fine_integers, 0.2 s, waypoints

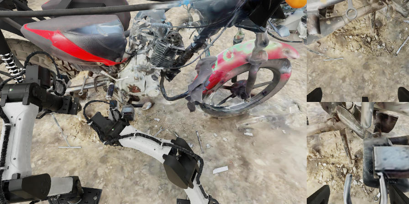R 320 141 378, 82 10 -56, 15 -99 4, 73. L 273 325 499, 50 0 -87, 1 -100 0, 94. Camera -111 -57 1040, 64 4 -76, 10 -99 3
32014,14102,37824,-27321,-2291,-14596,7265,27290,32535,49944,30351,120,8108,9400

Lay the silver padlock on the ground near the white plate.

32698,13740,37745,-27352,-2179,-14560,3264,27287,32533,49947,30351,120,8109,9400
